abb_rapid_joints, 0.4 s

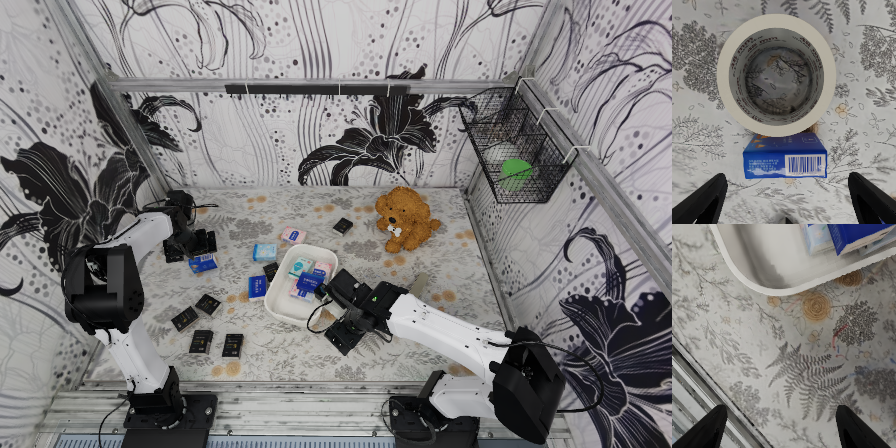R joints 51 72 49 -49 -1 0, 163 -102 111, 19 25 -95, 77 -63 -1, 80. L joints 3 108 79 -46 -2 -14, 402 337 83, 26 7 -96, 29 -96 0, 90. Camera -142 -84 888, 63 1 -77, 1 -100 0
T_ROB_R: MoveAbsJ [50.6,71.9,49.0,-49.1,-1.1,0.2], vmax, fine, tool0;
T_ROB_R: g_MoveTo 80.3;
T_ROB_L: MoveAbsJ [3.3,107.6,78.5,-46.2,-2.2,-13.5], vmax, fine, tool0;
T_ROB_L: g_MoveTo 89.6;

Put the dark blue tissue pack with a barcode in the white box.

T_ROB_R: MoveAbsJ [50.0,69.7,48.9,-49.4,-0.6,0.0], vmax, fine, tool0;
T_ROB_R: g_MoveTo 81.1;
T_ROB_L: g_MoveTo 90.8;
